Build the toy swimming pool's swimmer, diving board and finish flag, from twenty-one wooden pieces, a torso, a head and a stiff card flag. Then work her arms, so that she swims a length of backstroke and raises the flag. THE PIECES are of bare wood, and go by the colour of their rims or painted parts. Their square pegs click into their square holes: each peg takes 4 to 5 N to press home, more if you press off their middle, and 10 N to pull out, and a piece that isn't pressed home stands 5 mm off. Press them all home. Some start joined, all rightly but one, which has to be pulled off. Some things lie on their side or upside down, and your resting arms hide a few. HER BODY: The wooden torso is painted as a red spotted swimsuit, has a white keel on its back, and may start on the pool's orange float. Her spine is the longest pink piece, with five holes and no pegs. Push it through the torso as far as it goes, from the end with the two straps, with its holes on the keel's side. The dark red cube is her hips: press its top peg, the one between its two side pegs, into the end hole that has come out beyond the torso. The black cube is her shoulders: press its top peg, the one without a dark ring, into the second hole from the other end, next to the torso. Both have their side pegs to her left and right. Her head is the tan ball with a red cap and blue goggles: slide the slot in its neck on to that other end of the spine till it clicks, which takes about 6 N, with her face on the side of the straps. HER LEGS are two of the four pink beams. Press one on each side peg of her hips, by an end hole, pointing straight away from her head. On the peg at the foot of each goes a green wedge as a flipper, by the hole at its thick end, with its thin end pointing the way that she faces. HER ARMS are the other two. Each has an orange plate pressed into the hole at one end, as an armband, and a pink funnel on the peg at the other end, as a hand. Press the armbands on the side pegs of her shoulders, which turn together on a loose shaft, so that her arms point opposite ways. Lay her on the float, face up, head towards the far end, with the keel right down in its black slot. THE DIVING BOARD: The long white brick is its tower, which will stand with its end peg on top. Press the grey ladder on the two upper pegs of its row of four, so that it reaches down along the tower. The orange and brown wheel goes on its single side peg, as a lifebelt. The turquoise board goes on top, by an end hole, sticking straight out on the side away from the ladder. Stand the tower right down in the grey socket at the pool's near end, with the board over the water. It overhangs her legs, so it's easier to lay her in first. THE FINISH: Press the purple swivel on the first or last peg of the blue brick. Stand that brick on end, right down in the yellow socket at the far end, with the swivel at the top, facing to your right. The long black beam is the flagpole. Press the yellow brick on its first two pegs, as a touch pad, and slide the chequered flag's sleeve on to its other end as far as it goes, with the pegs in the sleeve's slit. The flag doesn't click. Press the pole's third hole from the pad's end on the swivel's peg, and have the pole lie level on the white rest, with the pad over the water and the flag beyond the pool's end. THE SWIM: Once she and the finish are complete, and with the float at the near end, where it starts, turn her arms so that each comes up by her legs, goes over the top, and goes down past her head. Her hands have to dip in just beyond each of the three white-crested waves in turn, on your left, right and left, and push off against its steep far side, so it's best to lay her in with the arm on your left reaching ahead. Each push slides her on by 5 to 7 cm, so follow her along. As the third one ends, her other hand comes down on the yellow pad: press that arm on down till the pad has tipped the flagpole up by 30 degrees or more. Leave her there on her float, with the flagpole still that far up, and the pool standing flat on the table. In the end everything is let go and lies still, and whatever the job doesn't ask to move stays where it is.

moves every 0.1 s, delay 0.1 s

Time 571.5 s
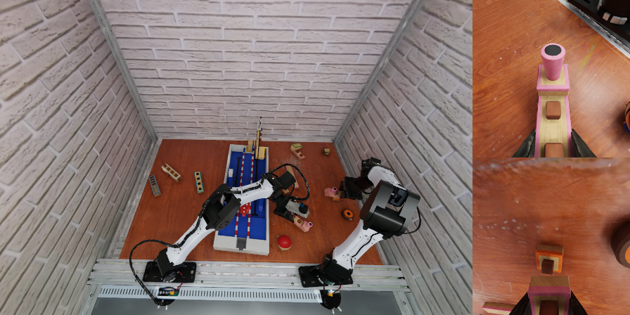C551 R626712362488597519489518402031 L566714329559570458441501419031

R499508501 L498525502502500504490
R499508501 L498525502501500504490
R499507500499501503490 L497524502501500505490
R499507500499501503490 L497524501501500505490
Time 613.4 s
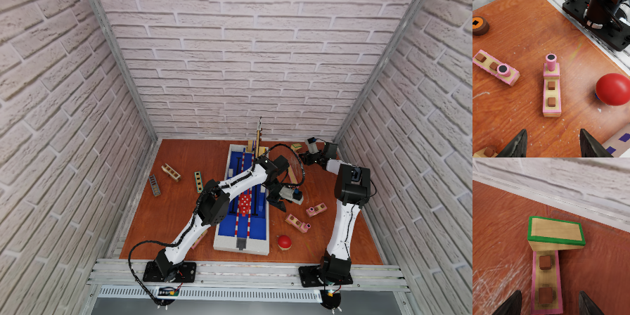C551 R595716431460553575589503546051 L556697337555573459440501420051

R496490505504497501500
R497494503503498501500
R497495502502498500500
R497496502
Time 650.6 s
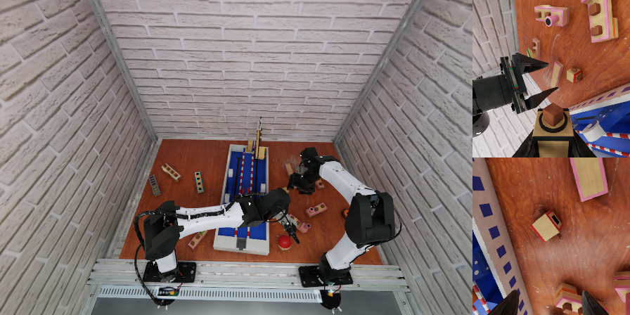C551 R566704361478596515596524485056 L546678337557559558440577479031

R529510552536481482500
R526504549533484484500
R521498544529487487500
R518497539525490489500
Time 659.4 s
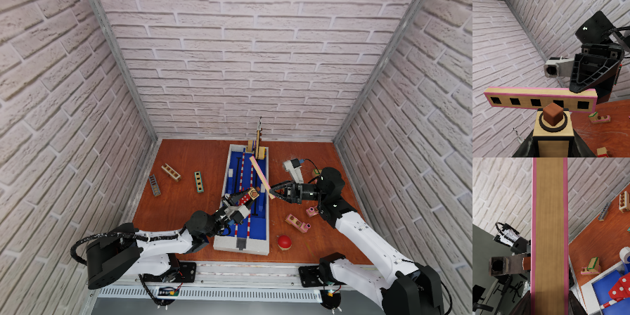C551 R525647329400502505504578563031 L514647328577468555563552442031

R499494496506500502490 L502501500
R499494495506500502490
R499494495506500502490
R500493495506500502490
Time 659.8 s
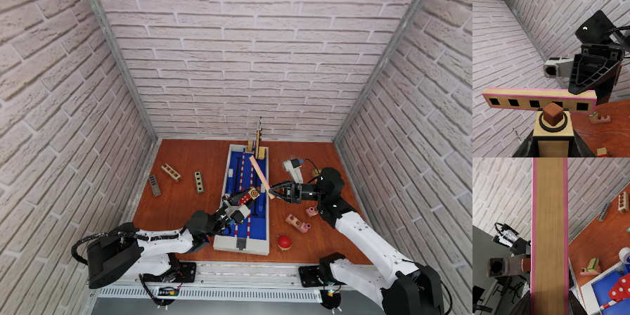C551 R525647330400502506505578563031 L514647328577468555563552442031

R500494494506499502490
R500493494506499503490
R500494494506499503490
R500494495506499502490
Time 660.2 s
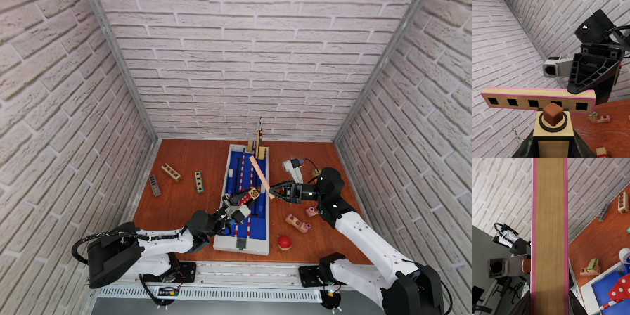C551 R525647330400501506505577563031 L514648328578468555562552442031

R500494495505500502490
R500494495505500502490
R500494495505500502490
R500494494505499502490
R500494494505499502490
R500494494505499502490
R500494494505499502490
R500494495505499502490
R500494495505500502490
R500494495505500502490
R500494495505500502490
R500494494504499502490
R500494494504499502490
R500495495504499502490
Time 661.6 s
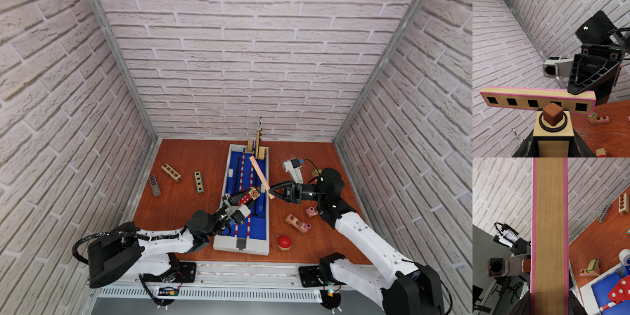C551 R525647329400501506504577564031 L514647328578468554562552441031

R500495496504500502490
R500495496503500501490
R500495496503500501490
R501495496503500501490
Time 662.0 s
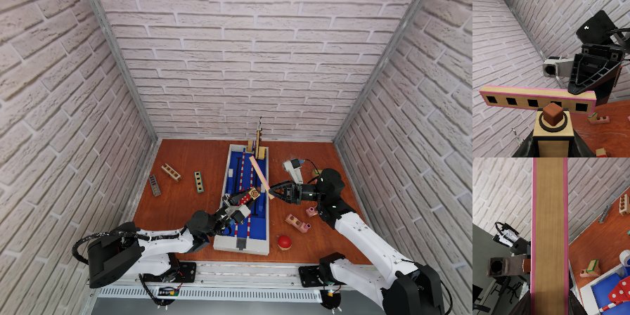C551 R525647329400500506504576565031 L514647328578468554562551441031

R501495496503500501490
R501495496 L501500502498501499490
R500495496 L503499504497503498490
R500495496 L505498504497503499490
R500496497 L506498504
R500497498 L503499504
R500497498 L502503504
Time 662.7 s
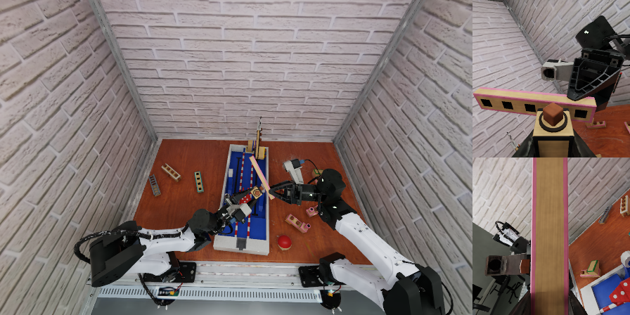C551 R525646329400500506504575566031 L516645328579467552561549438031

R500497498 L500505504
R500498498 L500505504
R500497498 L500505504
R500498498 L499505504
R500497498 L499505504
R500497498 L499505504
R500498498 L499505504
R500498498 L499505504
R500497498 L499505504
R500498498 L500505503
R500497498 L500504502
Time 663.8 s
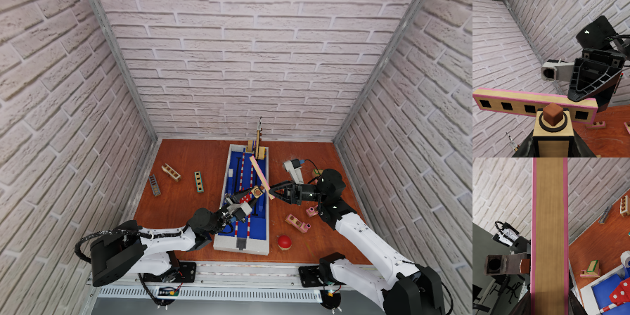C551 R525646329400500506504575566031 L516646329579468552561549438031

R500497498 L500503501
R500497498 L500502501
R500498498
R500498498
R500498498
R501498498
R501498498
hold
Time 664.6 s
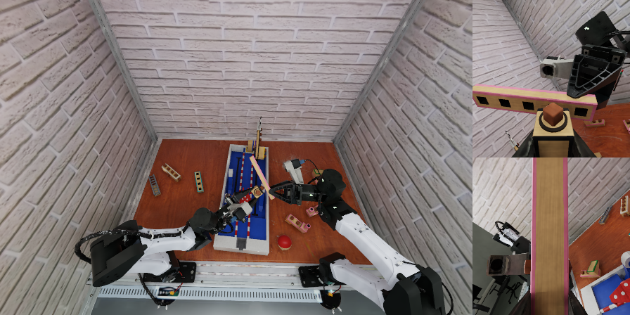C551 R525646328400500506504575566031 L517647329579469552561549438031

hold
hold
hold
hold
hold
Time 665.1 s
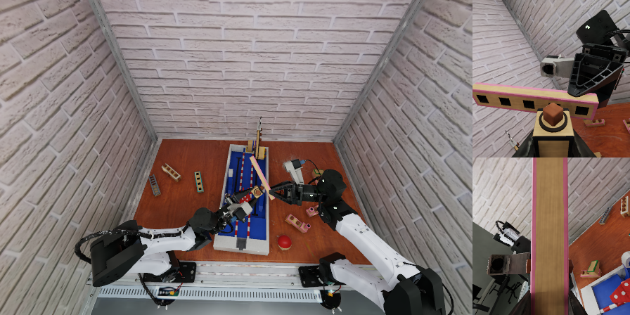C551 R525646328400500506504575566031 L517647329579469552561549438031

hold
hold
hold
hold
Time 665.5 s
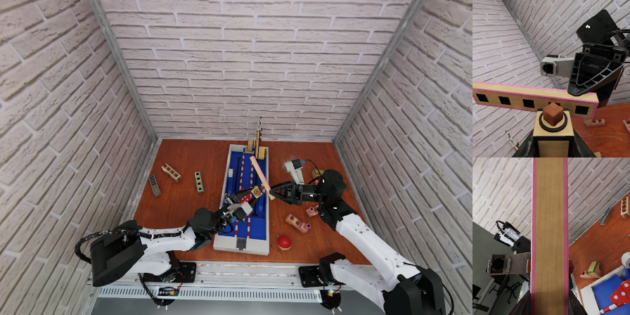C551 R525645328400499506503574567031 L517647329579469552561549438031

L499499501501499500490
L498499502502499500490
L498499502
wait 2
L501499498
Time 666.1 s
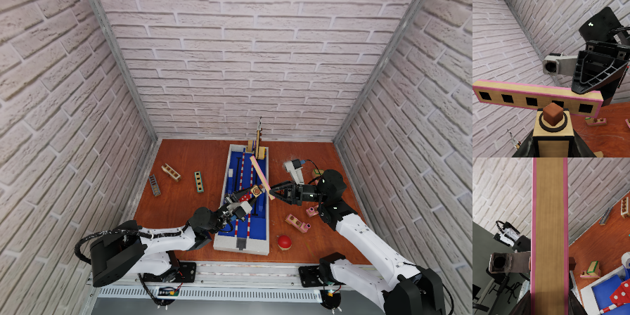C551 R525645328400499506503574567031 L516647330579469553561549438031

L501499498
L500499498
L500498498
L500497498
L500497498
L500497498
L500497498
L500497498
L500498498
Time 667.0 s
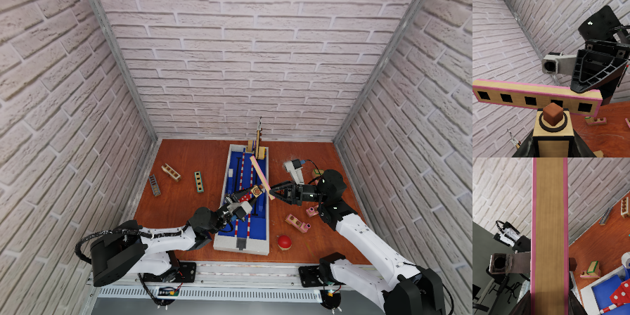C551 R525645328400499506503574567031 L516647330579469553561550439031

L500498499
hold
hold
hold
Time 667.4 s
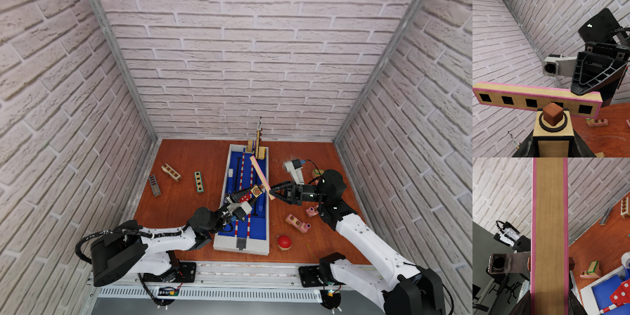C551 R525645328400499506503574567031 L516646330579468553561550439031

L502499500501500500490
R499500500 L504498500
R499501499499499500490 L505497500502500500490
R499502498499498500490 L505494500
R498503497498497500490 L504493500
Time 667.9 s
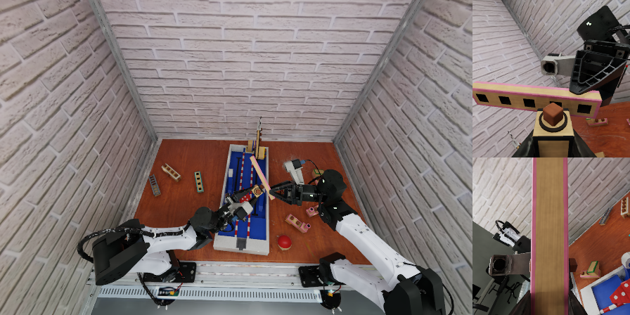C551 R525646328400499506503574567031 L517647330579468553561551440031

R498503497498497500490 L503494499501501499490
R498504496497497499490 L503494499
R498505496497497499490 L503495499
R498505496496497499490 L503494499
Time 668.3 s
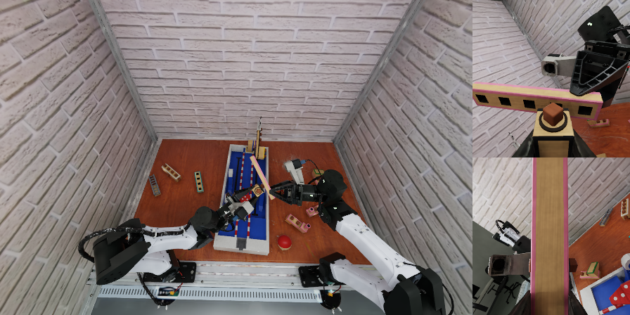C551 R525645328400499506503574568031 L517646330579468553561552440031

R498505496496497499490 L503495499
R498505497497497499490 L503495499
R498504497497497499490 L503495498
R498505498497498499490 L504494496
R498505499497499499490 L505494493501502499490
R499505501496500499490 L507493490501503499490
R499506503496501499490 L508492487502505499490
R499506505496502499490 L509491484502507499490
R499507506495502499490 L510491483503508499490
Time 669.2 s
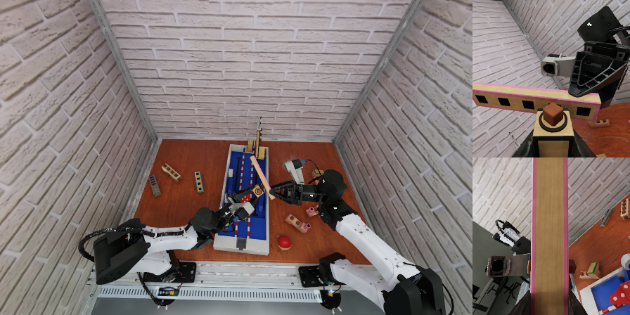C551 R525645328400499506503574568031 L518646329579468552561552440031

R499507507495503498490 L509490484503508499490
R499508508495503498490 L510489482503509498490
R499508508495503498490 L510489482503509498490
R499508508495503498490 L510490482503509499490
R499508507495503498490 L509492485504512499490
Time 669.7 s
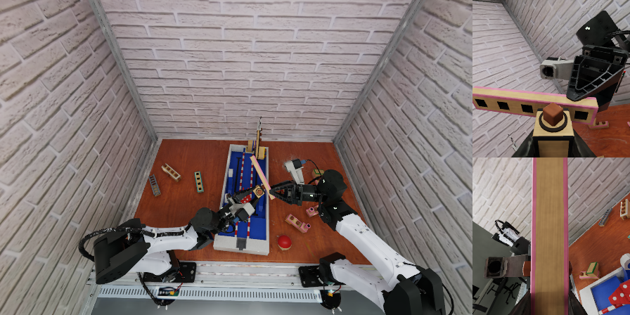C551 R525645328400499506503573568031 L518646329579467552561552440031

R499508506495502498490 L509492486506515499490
R499507505495502499490 L508493488507518500490
R498506504496501499490 L507493489508520499490
R498505503496500499490 L506494490507520499490
